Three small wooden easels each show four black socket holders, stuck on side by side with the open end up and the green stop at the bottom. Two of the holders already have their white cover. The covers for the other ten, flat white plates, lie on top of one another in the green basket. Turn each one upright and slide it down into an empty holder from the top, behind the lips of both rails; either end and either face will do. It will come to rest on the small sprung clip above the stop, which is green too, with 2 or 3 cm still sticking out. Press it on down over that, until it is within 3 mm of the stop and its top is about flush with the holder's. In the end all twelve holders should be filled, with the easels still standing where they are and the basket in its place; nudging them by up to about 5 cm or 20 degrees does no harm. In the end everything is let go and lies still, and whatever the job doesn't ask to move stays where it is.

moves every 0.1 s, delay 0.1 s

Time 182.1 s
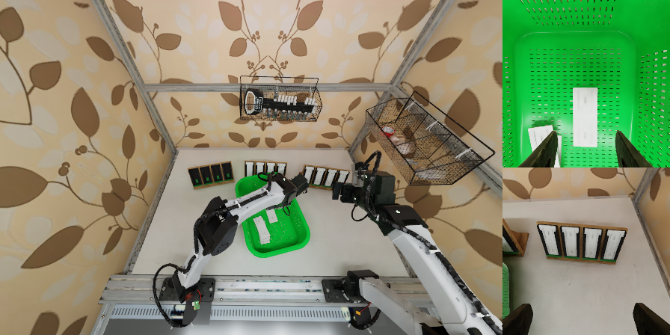C550 R592643344507562578600500491094 L522676344489592538597502524054

L501497501
L500497501
L500497501
L500498501
L500498501
L500498501
L500498501
L500498501
L500498500
L501498500
L501498500
L500498500
L501498500
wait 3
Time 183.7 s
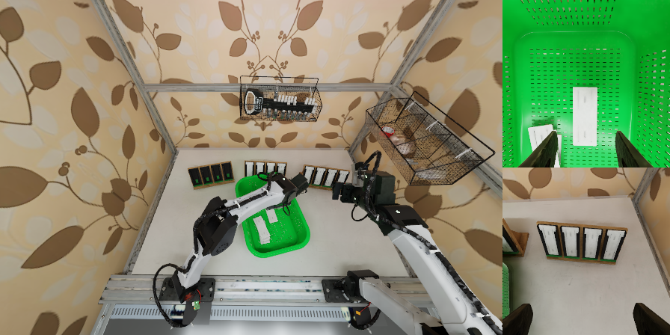C550 R592643344507562578600500491094 L522675344489592538597502524054

hold
L499506503
L498512506499501500500
L495525511497501500500
L492536514495501500500
L492536511495502500500
L496538508495502500500
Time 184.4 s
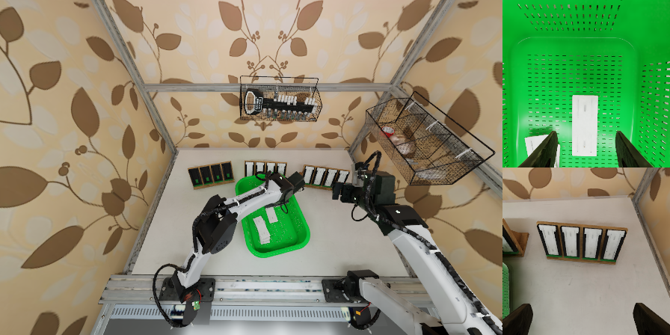C550 R592643344507562578600500491094 L520678348490592538597500526054

L500538505495503500500
L501538504494503501500
L499538502494503502500
L497540500494503503500
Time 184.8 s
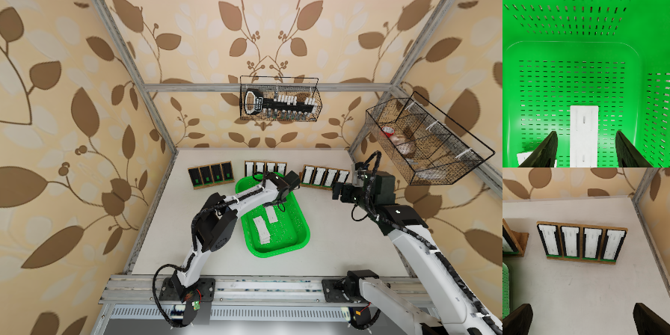C550 R592643344507562578600500491094 L520682351493592538597497525054

L497540498494503504500
L498539497494503504500
L498538497495502503500
L497536496495502504500
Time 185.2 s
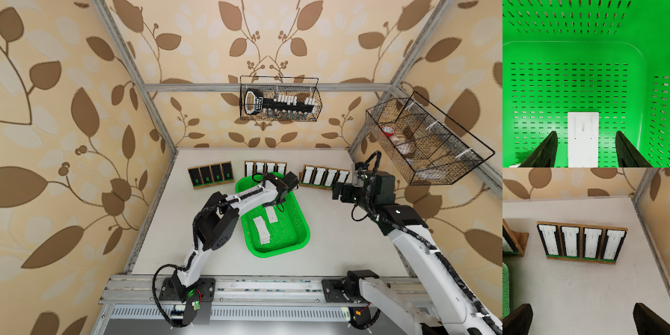C550 R592643344507562578600500491094 L520685352494593537597497525054

L496536496495502504500
L497535497495502504500
L496534496494502504500
L495533496494501504500
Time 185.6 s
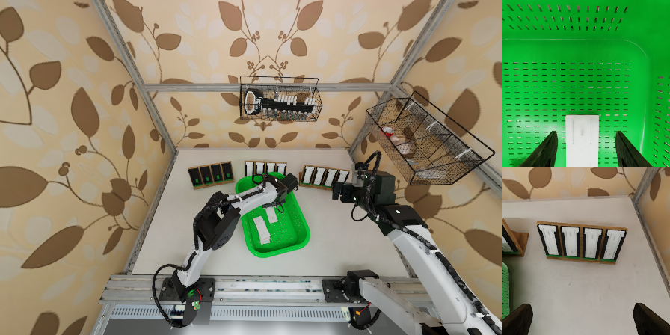C550 R592643344507562578600500491094 L520687352494593538597496524054

L495531495494501504500
L495530495495501504500
L495530495494502504500
L495529494494502504500
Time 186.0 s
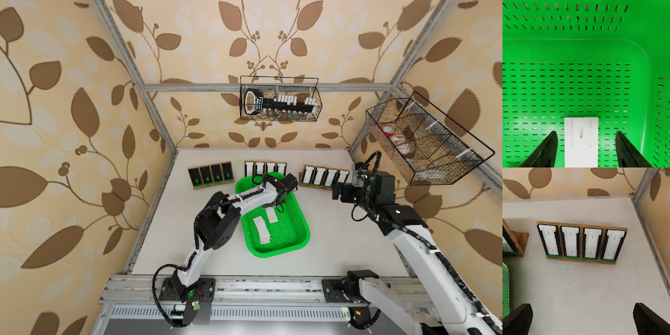C550 R592643344507562578600500491094 L520688352494593537597496524054

L495525495495501504500
L497515497497501503500
L500504499
hold
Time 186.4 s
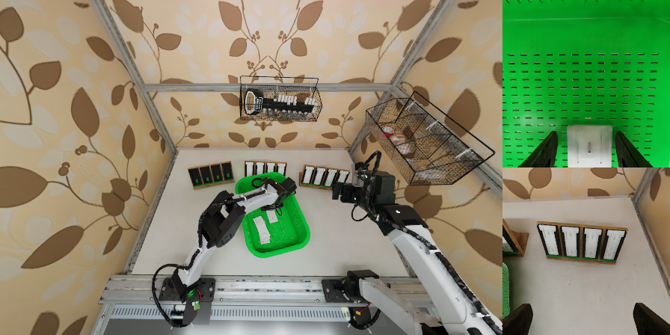C550 R592643344507562578600500491094 L519695350491594533597501524054

hold
L501499500500500500479
L501499500500500500479
L500499500500500500488
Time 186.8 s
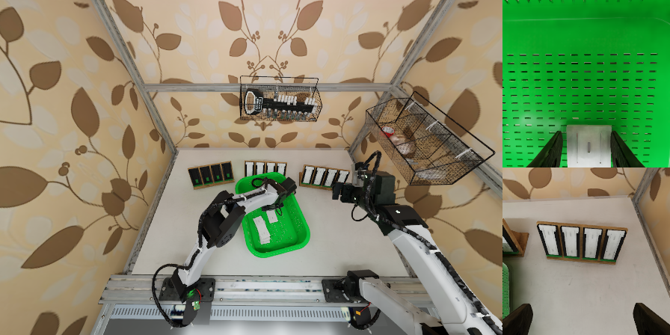C550 R592643344507562578600500491094 L519695350491594533597501523042

hold
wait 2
L500486500500500500506
L500472500
L499453502502500500500
